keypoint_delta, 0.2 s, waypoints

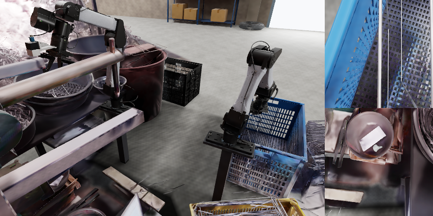R -428 297 756, -24 88 -42, -87 0 49, 95. L 542 662 1019, 10 87 49, 98 0 -19, 0. Camera 1013, 0 52 85, 100 0 0

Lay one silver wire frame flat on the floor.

R500500500 L499503498500502498500502499
